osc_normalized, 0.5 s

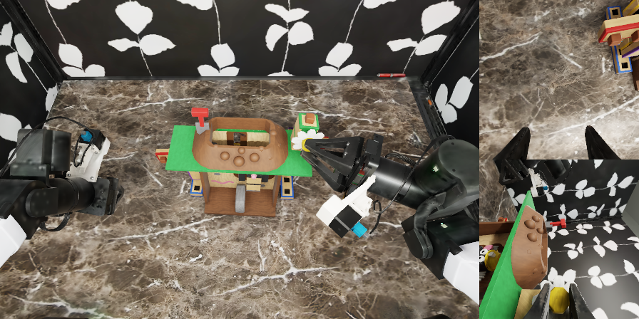R 272 -104 303, 40 92 5, 10 -10 99, 20. L 280 282 145, 49 -8 -87, -17 -98 -1, 56. Camera 1 5 712, 53 1 -85, 0 -100 -1

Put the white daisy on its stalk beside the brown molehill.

[-0.011, 0.010, -0.009, -0.076, -0.072, 0.002, 1.00, 0.000, 0.000, 0.000, 0.000, 0.000, 0.000, -0.24]
